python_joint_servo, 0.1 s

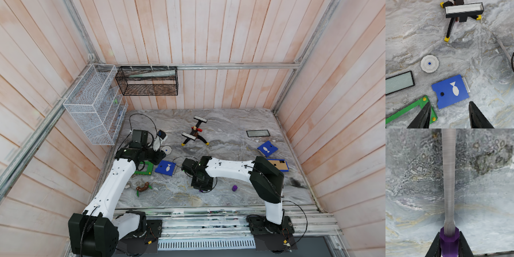R joints 61 113 79 -56 -1 75, 173 10 26, -2 1 -100, -24 -97 0, 20. L joints -8 68 58 -45 16 22, 299 213 177, 49 -35 -79, -58 -81 0, 47. Camera -117 59 880, 63 -1 -78, -2 -100 0
right.servo_j([1.063, 1.976, 1.372, -0.970, -0.013, 1.301])
right.gripper.move(0.020)
left.servo_j([-0.143, 1.189, 1.008, -0.781, 0.284, 0.383])
left.gripper.move(0.047)

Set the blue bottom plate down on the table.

right.servo_j([1.059, 1.983, 1.339, -0.925, -0.018, 1.299])
right.gripper.move(0.007)
